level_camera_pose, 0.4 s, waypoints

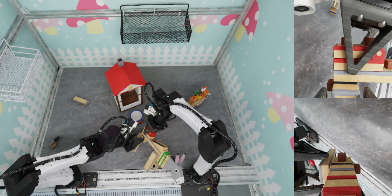R 20 840 300, -55 73 -41, 73 66 18, 31. L -26 847 278, 81 48 34, 54 -39 -75, 47. Camera 986, 1 86 51, 100 -2 0
R505710325445573459573566518031 L494712319581548534554461425047

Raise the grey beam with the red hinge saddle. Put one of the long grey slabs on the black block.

R506711325446574460574564519000 L493712319581548534554461426048
